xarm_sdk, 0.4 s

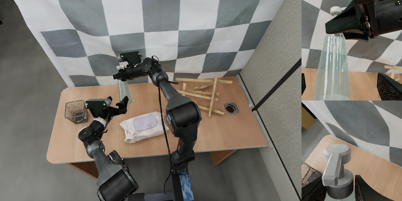R 378 95 234, 37 66 -65, 54 -72 -43, 33. L 255 111 219, 88 -42 -23, -31 -86 40, 88. Camera -186 -31 913, 52 -1 -85, -6 -100 -3
right.set_servo_cartesian([378.5, 94.9, 234.1, -146.2, -38.8, 13.8])
right.set_gripper_position(280)
left.set_servo_cartesian([254.9, 111.0, 219.3, 119.7, -62.7, 37.7])
left.set_gripper_position(751)

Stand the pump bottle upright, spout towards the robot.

right.set_servo_cartesian([417.3, 107.8, 198.9, -147.1, -49.8, -1.6])
right.set_gripper_position(0)
left.set_servo_cartesian([264.0, 160.8, 208.2, 131.5, -73.6, 42.9])
left.set_gripper_position(749)
